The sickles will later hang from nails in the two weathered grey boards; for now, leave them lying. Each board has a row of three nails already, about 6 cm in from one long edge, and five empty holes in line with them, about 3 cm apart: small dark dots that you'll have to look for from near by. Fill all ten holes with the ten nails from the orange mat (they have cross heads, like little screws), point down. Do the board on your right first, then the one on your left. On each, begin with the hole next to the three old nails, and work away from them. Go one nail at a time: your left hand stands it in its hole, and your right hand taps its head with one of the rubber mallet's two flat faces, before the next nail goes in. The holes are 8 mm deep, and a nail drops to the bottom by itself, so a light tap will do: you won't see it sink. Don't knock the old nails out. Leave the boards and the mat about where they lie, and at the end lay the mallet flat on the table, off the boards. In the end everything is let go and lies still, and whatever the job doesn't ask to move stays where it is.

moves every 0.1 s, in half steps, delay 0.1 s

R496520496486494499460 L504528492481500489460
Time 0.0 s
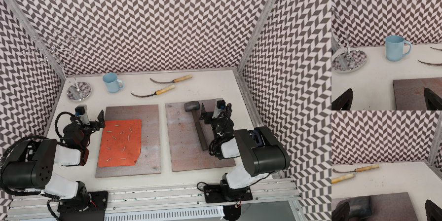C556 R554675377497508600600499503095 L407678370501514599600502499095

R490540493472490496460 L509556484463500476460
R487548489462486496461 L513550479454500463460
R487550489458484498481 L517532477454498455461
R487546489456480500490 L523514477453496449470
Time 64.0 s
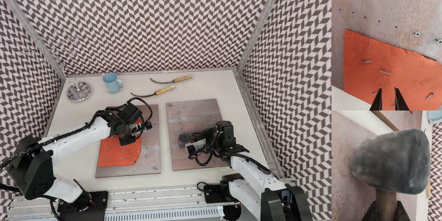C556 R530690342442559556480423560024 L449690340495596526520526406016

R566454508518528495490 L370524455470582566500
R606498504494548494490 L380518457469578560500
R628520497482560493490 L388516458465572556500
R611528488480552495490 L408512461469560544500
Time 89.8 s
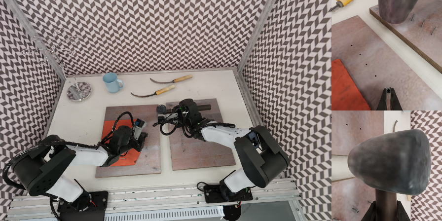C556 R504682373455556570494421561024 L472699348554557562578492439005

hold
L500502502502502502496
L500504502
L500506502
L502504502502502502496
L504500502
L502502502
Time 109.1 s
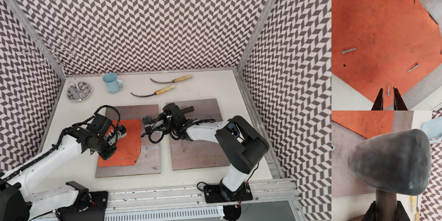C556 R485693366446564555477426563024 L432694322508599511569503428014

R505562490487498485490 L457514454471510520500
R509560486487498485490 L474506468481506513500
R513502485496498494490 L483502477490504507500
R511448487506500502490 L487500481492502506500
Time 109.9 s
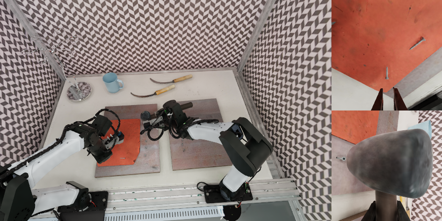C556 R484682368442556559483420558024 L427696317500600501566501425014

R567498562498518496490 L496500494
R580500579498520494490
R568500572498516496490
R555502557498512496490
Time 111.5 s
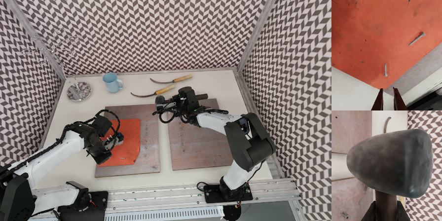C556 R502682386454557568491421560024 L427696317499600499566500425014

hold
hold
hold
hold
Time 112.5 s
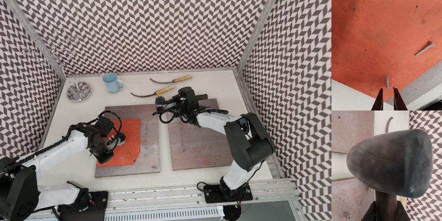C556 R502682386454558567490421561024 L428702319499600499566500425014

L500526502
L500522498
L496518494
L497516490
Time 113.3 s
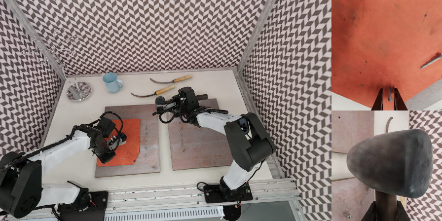C556 R502682386454558567490421561024 L428704320499600501566501425014

L495510488
L496506492
L498504494
L498504494
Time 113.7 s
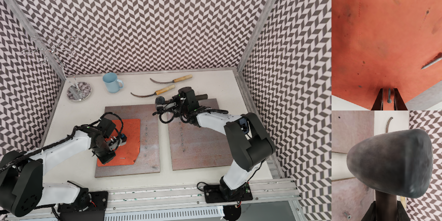C556 R502682386454558567490421561024 L428705320499600500566501425014

L496504494
L498504494
L498504494
L498504494
L498504494
L498504494
L498504494
L498504494
L498504494498500500487
L498504494498500500487
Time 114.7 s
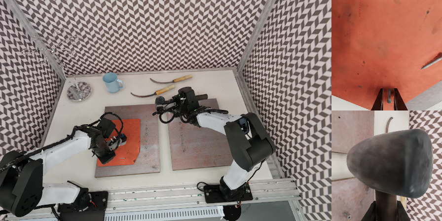C556 R502682386454558567490421561024 L428705320500600500566500425003

L496504496
L496504496
L496504494
L496504494
L496504494
L496504494
L496498494
L496492494
L496492494498530502500
L496492494498560502500
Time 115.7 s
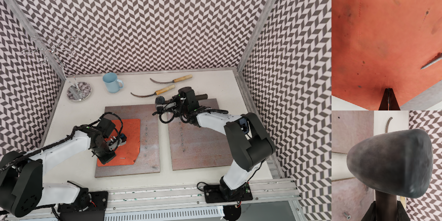C556 R502682386454558568490421561024 L428705320500600500564500424001

L496492496498586502500
L498492496498598502500
L498494496498574502500
L500498496498548502500
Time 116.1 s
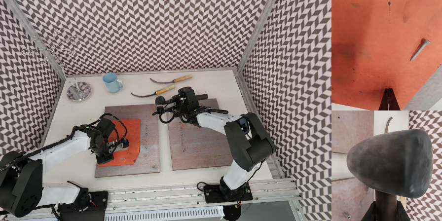C556 R502682386454558568490421561024 L428705320500600500531500405001

L500498496498526500500
L500498496498514500500
L500498496498508500500
L500498496498506500500
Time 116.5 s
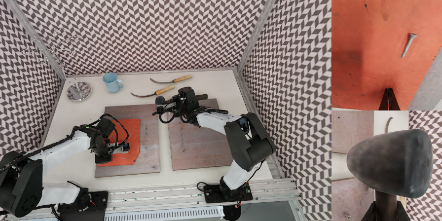C556 R502682386454558568490421561024 L428705320499600500522500402001

L500498494
L500498494
L500498496
L500498496
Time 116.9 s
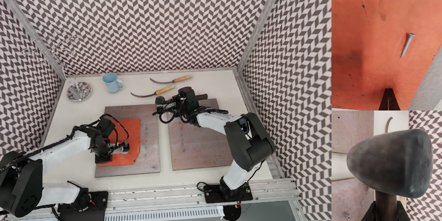C556 R502682386454558568490421561024 L428705320499600500520500402001

L500498496
L500498496
L500498496
L500498496
L500498496
L500498496498500500516
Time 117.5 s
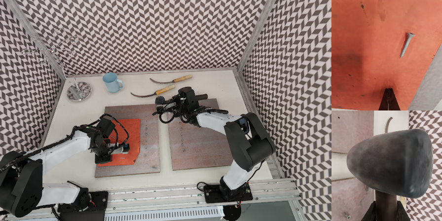C556 R502682386454558568490421561024 L427705319499600500520500402001

L500498498500500500516
L504498504502500500511
L503498512506500500500
L501498512506500500500
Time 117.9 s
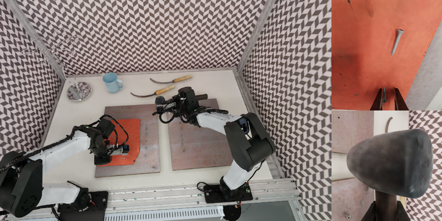C556 R502682386454558568490421561024 L427705318499600497520497402015

L501498514506498500500
L501474512506492498500
L501452512506486498500
L503450512504448494500
L504460508501412490500
L500478500493378486500
L502486496489360481500
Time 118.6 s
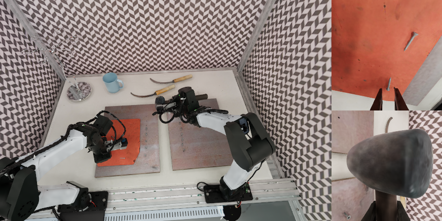C556 R502682386454558568490421561024 L427700319502600499549499413015

L508486498487350479500
L512486499487344477500
L512488497483342477500
L512490495479342477500
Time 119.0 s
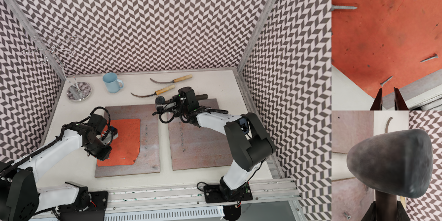C556 R502682386454558568490421561024 L427698319510599500594490468015

L510492497475342477500
L510492497473342474500
L510492499471342474500
L510490501469342474500
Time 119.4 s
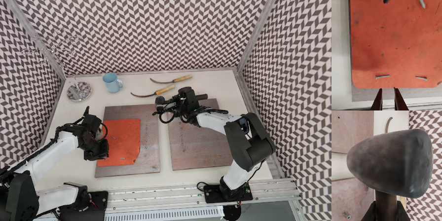C556 R502682386454558568490421561024 L427698318520598500588482544015

L512490503465344474500
L510490503463346474500
L510492503465362474500
L508492500467376476500
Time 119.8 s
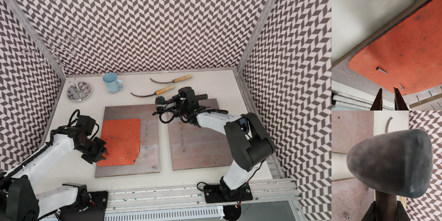C556 R502682386454558568490421561024 L427697319529596504534486593015

L508492500471396478500
L508494500473412480500
L508494500481440485500
L506496500489464489500
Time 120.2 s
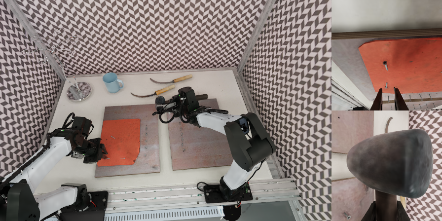C556 R502682386454558568490421561024 L428696319534594506489497599015

L506496500494480492500
L504498500496488494500
L504498498496492496500
L504498498498494496500
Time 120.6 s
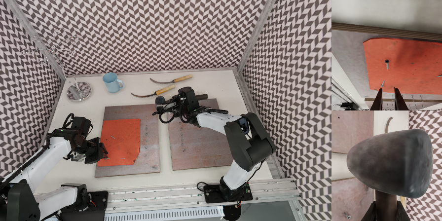C556 R502682386454558568490421561024 L428696319535593507482500598015

L502498498
hold
hold
hold
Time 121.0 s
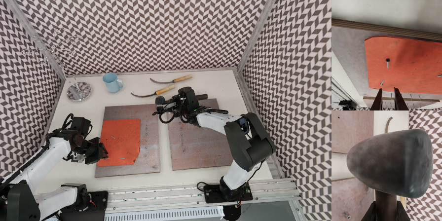C556 R502682386454558568490421561024 L428696319536593507480500598015

hold
L494516498
L488532497
L484544497
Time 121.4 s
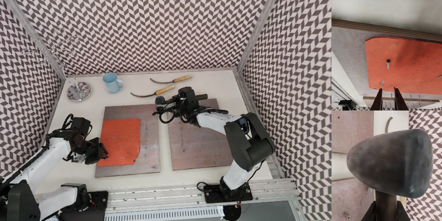C556 R502682386454558568490421561024 L428697318537593507479501598015

L484548501
L488538507
L489528509506504500500
L495516512506504500500
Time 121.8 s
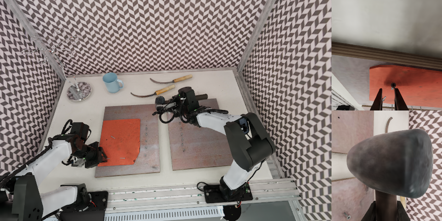C556 R502682386454558568490421561024 L425704318537593506477502597015

L498514508504504500500
L500510506
L498508504
L498508502
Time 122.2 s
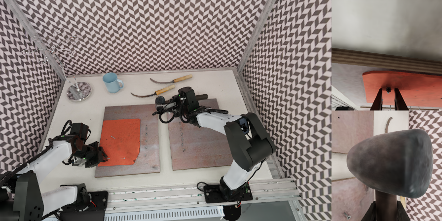C556 R502682386454558568490421561024 L425705319537592508477501597015

L498508500
L498508500
L496508500
L496508500
L496508498
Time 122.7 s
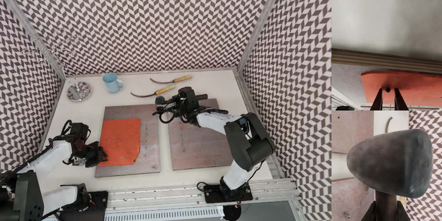C556 R502682386454558568490421561024 L425705319538592508478500598015

L496506498
L496506496
L496506496
L496506496
L496506496
L492502496
L488498495
L488500495
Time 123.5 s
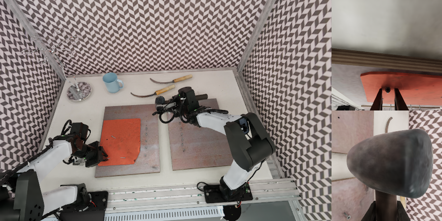C556 R502682386454558568490421561024 L426705319539592508479500598015

L488504495
L490504493
L492504494496500506500
L492504494496500506500
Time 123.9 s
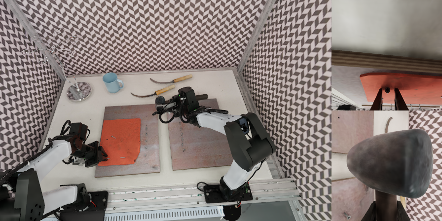C556 R502682386454558568490421561024 L425705319540591508480500598015

L490504493496500506500
L490504493496500506500
L492504494496500506500
L492504494496498506500
L490504493496498506500
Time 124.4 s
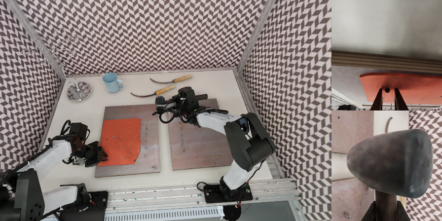C556 R502682386454558568490421561024 L425705319540591508480500598015

L492504494496498506500
L492504494496498506500
L492504494496498506500
L490504493496498506500
L490504493496498506500
L488500493496498506500
L484496493496498506500
L484500493496498506500
L484504493496498506500
L488504493496500506500
L488504493496500506500
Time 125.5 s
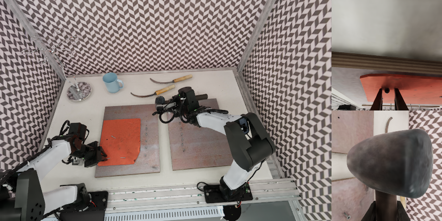C556 R502682386454558568490421561024 L425705319540591508480500598015

L488504493496500506500
L488504493496498506500
L488504493496498506500
L488504493496498508500
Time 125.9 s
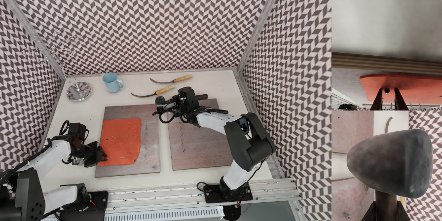C556 R502682386454558568490421561024 L425705319540591508480500598015

L488504493496498508500
L488502493496498508500
L490502493496498508500
L490504493496498506500
L492502494
L494502494
L496502494
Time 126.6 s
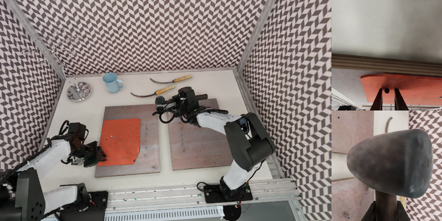C556 R502682386454558568490421561024 L424705319539592508480500598015

L498502494
L498502494
L498502496
L498502496
L498502494
L498502496
L498502496
L498502496
L500502496
L500502496498500502484
L500502496498500502484
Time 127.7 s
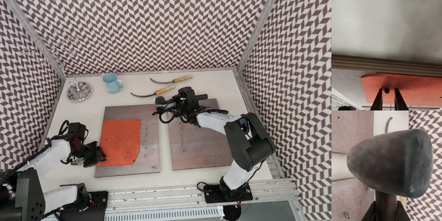C556 R502682386454558568490421561024 L423705319537592508480499598005

L502502492
L504502492
L504476492500506500500
L502452494502512500496
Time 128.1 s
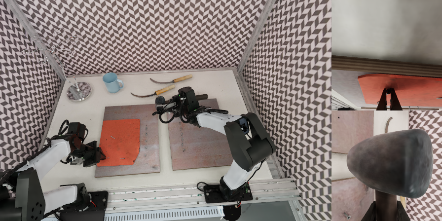C556 R502682386454558568490421561024 L423705319536593508479500598005

L515434515520532503496
L535418552544550500496
L554422575560568499496
L562430580566576498496
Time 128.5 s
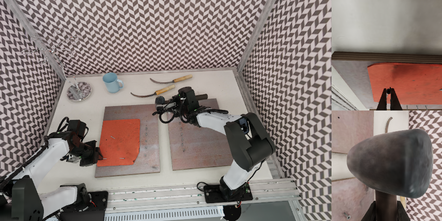C556 R502682386454558568490421561024 L423698319530595508497493600005

L563438584568580500496
L565436592572580500496
L569432598576582500496
L572428602578584500496
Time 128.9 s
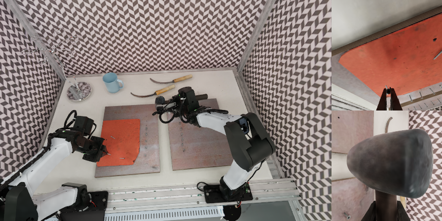C556 R502682386454558568490421561024 L429695324528595515535475590005

L574428602580584500496
L578428603580584500496
L580430603582584503496
L583430601582584505496
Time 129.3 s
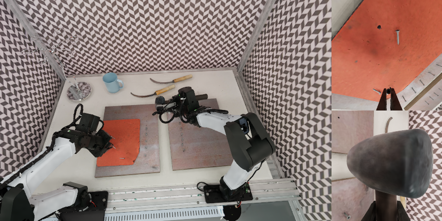C556 R502682386454558568490421561024 L435693332529591528567459562005

L585428601584584505496
L585426601586584507496
L587426599588584507496
L589426597588584509496
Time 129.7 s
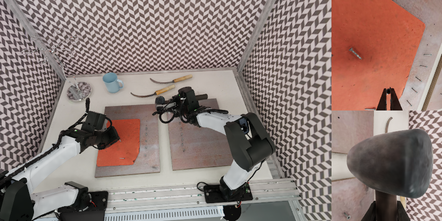C556 R502682386454558568490421561024 L442691341533585540587456522005

L589428593590582509496
L589430589590582511496
L591430585594580511496
L593428585596580511496
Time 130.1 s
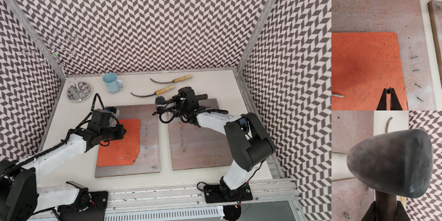C556 R502682386454558568490421561024 L448691350539577550592467479005

L594428583594574507496
L593424585592566503496
L599454564574558496496
L606482540557552491496
